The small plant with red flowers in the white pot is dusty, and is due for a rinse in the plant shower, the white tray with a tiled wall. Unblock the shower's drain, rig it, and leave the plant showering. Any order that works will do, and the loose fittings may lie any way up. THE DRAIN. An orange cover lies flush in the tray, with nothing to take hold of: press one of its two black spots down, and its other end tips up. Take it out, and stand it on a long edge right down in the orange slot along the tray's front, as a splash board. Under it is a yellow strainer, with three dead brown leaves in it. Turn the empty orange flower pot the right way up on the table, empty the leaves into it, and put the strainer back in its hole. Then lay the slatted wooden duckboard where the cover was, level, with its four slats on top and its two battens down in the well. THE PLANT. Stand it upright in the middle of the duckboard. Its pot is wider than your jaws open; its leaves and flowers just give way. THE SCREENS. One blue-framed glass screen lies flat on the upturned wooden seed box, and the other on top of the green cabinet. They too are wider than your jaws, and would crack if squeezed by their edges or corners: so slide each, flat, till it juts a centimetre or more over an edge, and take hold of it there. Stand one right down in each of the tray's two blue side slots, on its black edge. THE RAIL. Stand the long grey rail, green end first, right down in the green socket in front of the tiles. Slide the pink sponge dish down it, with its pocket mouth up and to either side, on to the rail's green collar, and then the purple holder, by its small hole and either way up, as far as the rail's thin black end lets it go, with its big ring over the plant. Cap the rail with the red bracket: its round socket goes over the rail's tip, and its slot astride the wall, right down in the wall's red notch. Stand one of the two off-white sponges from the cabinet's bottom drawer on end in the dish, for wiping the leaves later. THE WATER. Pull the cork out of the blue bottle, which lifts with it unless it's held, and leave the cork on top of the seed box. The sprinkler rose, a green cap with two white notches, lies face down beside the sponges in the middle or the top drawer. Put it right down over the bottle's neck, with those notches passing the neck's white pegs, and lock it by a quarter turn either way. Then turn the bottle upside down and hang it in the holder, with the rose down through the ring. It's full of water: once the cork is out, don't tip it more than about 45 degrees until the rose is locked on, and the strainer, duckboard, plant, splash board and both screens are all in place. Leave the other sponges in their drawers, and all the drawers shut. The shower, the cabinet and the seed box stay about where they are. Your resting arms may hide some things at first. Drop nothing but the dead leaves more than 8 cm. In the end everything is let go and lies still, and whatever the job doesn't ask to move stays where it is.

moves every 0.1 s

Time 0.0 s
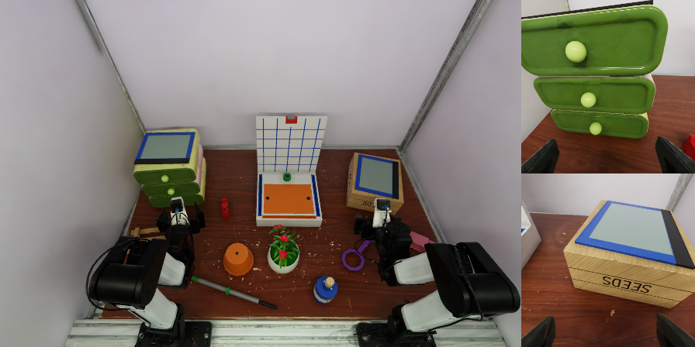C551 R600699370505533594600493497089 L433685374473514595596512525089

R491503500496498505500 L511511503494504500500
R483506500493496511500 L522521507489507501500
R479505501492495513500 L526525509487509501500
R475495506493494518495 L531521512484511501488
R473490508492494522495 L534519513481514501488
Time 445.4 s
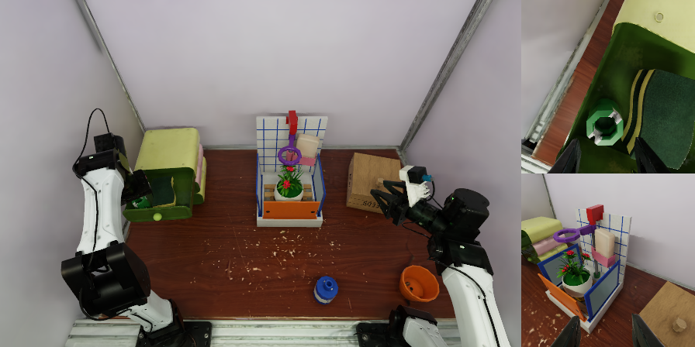C551 R581642360443516581582500558044 L406664368482594529589502546049

L500501498
hold
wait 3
L499504504
L498508506
L497511508501500501500
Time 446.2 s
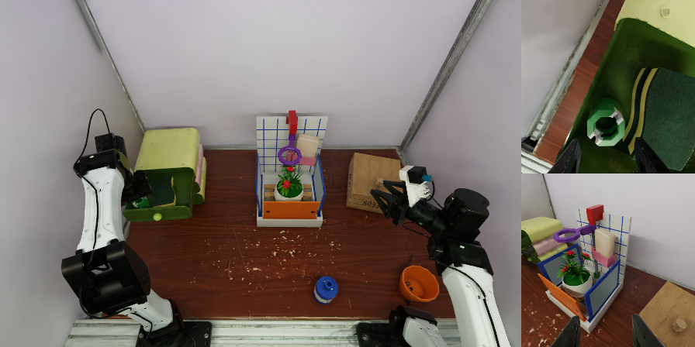C551 R581642360443516581582500558044 L406665369482594528589503546049

L497512508
L497513506
L498514504
L498515502
L498515501
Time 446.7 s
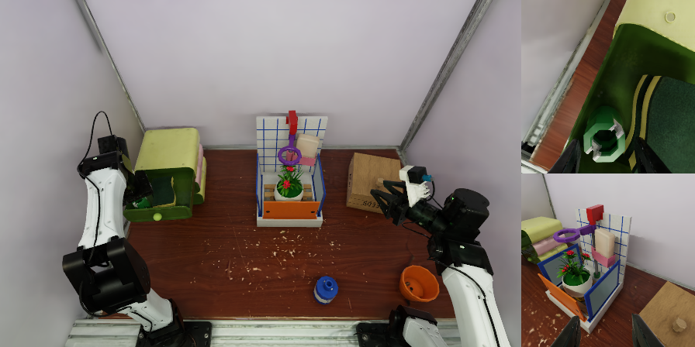C551 R581642360443516581582500558044 L405668370482594529589503546049

L498513500
L498509500
L498507500
L498506500
L498506499
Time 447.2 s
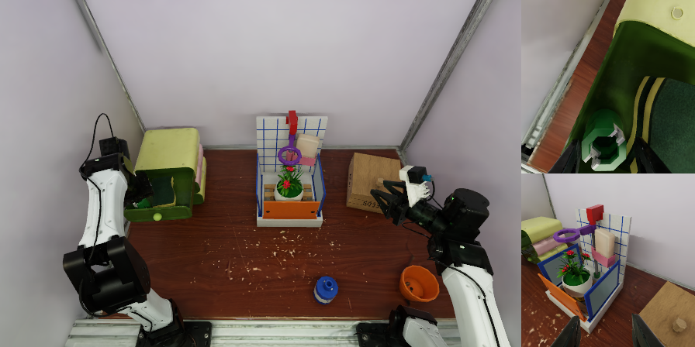C551 R581642360443516581582500558044 L405669371481594529589503546049

L499506499
L499506498
L500504499
L499501499
L500499500
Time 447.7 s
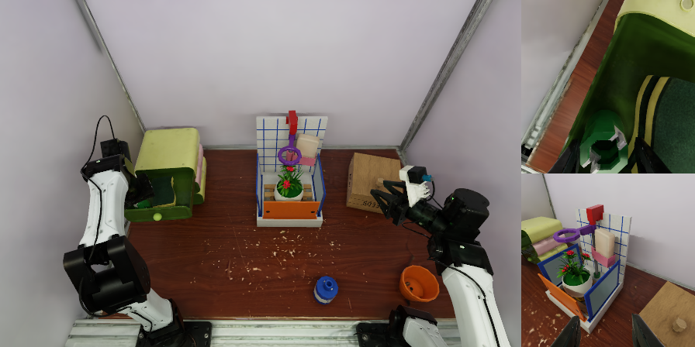C551 R581642360443516581582500558044 L405671371482594529589503546049

L500500500500500500478
L500499499499500500478
L500499500500500499488
L500499499499500499488
L500499499499500499488
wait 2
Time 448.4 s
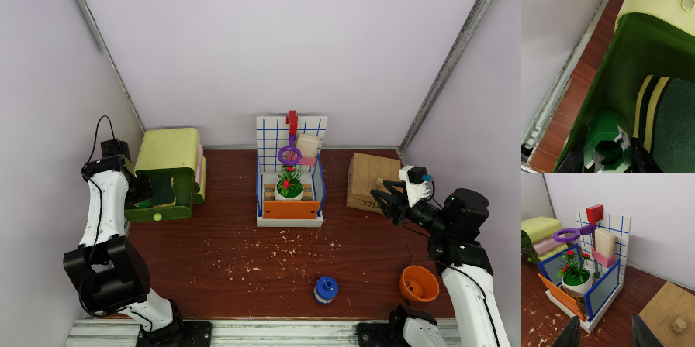C551 R581642360443516581582500558044 L405671371482594528589503546040

hold
hold
hold
hold
hold
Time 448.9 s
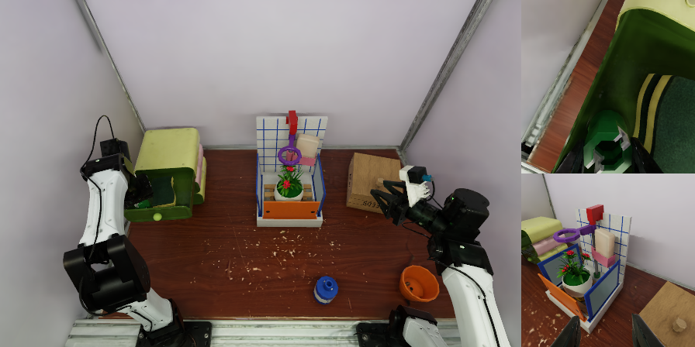C551 R581642360443516581582500558044 L405671370482595527589503546040

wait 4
L501490498499500500490
L502480494498500500490
L503472494
L504470493
L514471494497501495490
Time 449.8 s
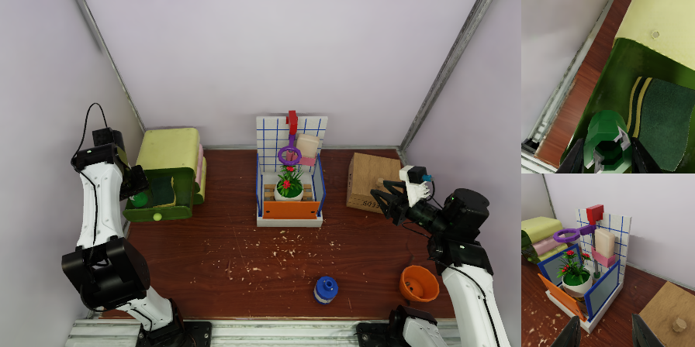C551 R581642360443516581582500558044 L405660371482594529589503546040

L524473497496502491490
L526482497496501490490
L537491498496501486490
L545498498496501483490
L552499501497501481490
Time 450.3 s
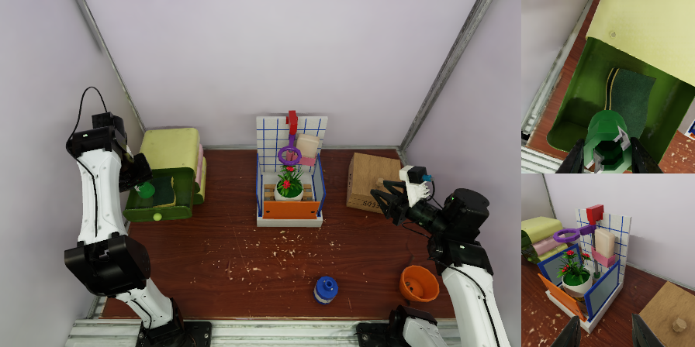C551 R581642360443516581582500558044 L414652372493596528590493544040

L543499502498500484490
L544498500497499484490
L546497499497499483490
L552497499496499481490
L540499498496499485490
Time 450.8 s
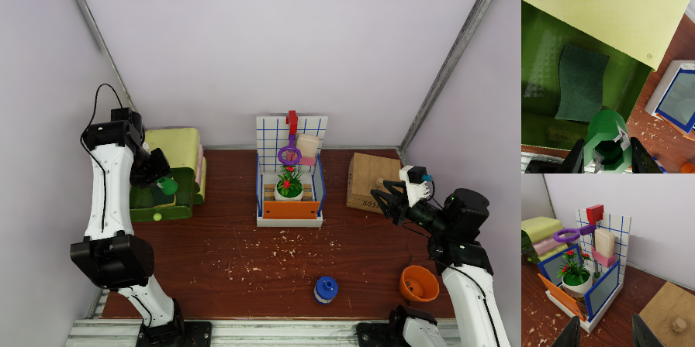C551 R581642360443516581582500558044 L431651373511596527588478542040

L540499496495499485490
L543498495495499484490
L550497493494499482490
L540497494495499486490
R493498493500497503500 L540496492495499486490
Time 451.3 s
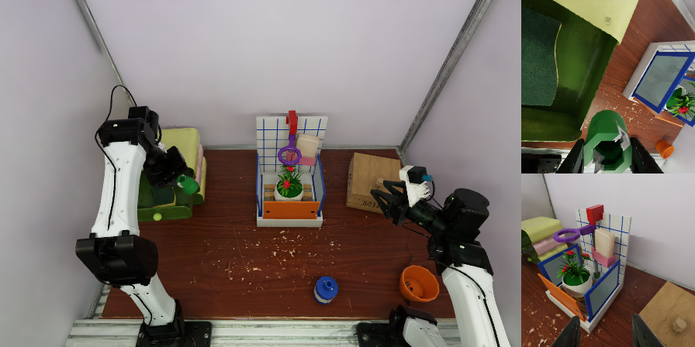C551 R581642360443516581582500558044 L444650372526594523584467542040

R486497486501494506500 L542496491494498485490
R480496480501492508500 L549495489493499483490
R483497484501493507500 L540496489493499486490
R482496485501492507500 L539495487492499486490
R483497485501492508500 L541494484491498486490
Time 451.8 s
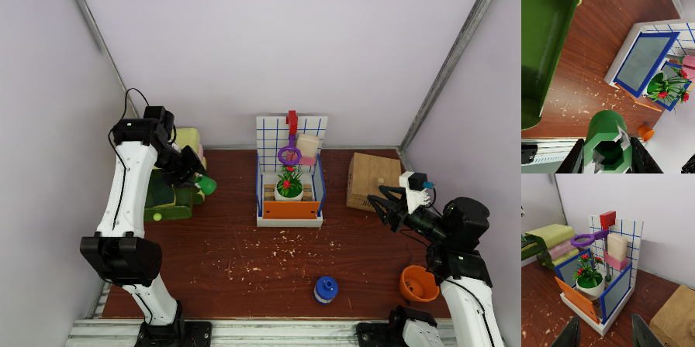C551 R576641355438511578578505562044 L459648370540590517578457545040

R481498482501491508500 L547493482491499484490
R485497486501493506500 L539494484492499487490
R485495486502493506510 L538493483492498487490
R484496485501493507510 L540492482492498487490
R482498482501492508505 L546490479491499485490
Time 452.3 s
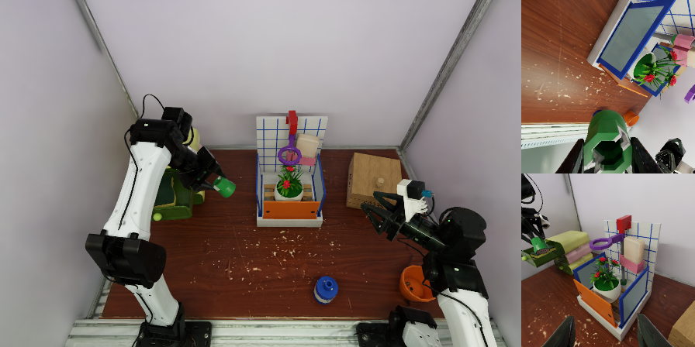C551 R570641349431505573573510568054 L473648366551585509572451549040

R486497486501494506500 L537490481493499487490
R486496486501494506507 L536487480493499487490
R485495485502493507507 L538485478493499487490
R483497483501492508500 L544484474492499485490
R488497488501494506500 L536486477493500488490
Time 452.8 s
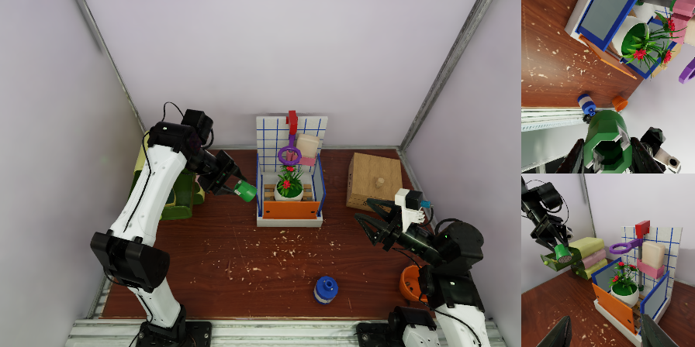C551 R563640343426498567566514574060 L488646360561579501567448553040

R488495489502494506507 L534486478493499488490
R487495488502494506507 L537485478492499487490
R485496485502493507500 L542485474491499486490
R490495489502495506500 L534486477493500488490
R491495490503496506500 L533484477492500488490
